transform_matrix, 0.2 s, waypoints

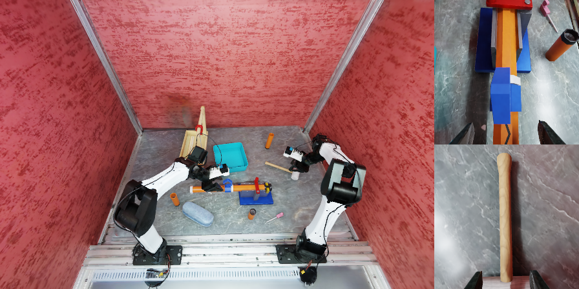R 405 -366 67, 21 40 -89, 89 -46 1, 43. L 274 36 122, -5 -71 -70, -100 -1 9, 57. Camera -116 51 888, 64 0 -77, -1 -100 0
right matrix: 0.405 0.889 0.214 0.405 0.794 -0.458 0.401 -0.366 0.454 0.008 -0.891 0.067; gripper: 0.043
left matrix: 0.070 -0.996 -0.055 0.274 -0.701 -0.010 -0.713 0.036 0.710 0.088 -0.699 0.122; gripper: 0.057

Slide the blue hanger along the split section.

left matrix: 0.054 -0.997 -0.051 0.272 -0.696 -0.001 -0.718 0.030 0.716 0.074 -0.694 0.115; gripper: 0.058
